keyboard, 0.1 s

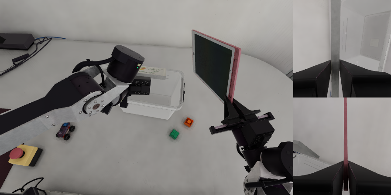R 244 358 211, -21 -9 97, 97 -16 19, 6. L -49 354 304, 15 59 79, -9 81 -58, 13. Camera 635, 0 86 51, 100 0 0

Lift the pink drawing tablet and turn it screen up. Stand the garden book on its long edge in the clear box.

R> d10 s1 k1 j4 x6 L> d11 f5 s3 k2 j1 x13
